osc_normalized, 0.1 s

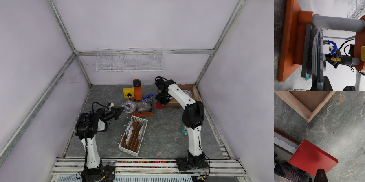R 409 -179 117, 5 3 -100, -82 -57 -6, 0. L 413 138 95, 45 -89 -4, 9 1 100, 6. Camera -93 58 882, 66 -5 -75, -10 -99 -2

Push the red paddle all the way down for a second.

[0.000, 0.000, 0.000, 0.000, 0.000, 0.000, 1.00, 0.000, 0.001, -0.002, 0.000, 0.000, 0.000, 1.00]
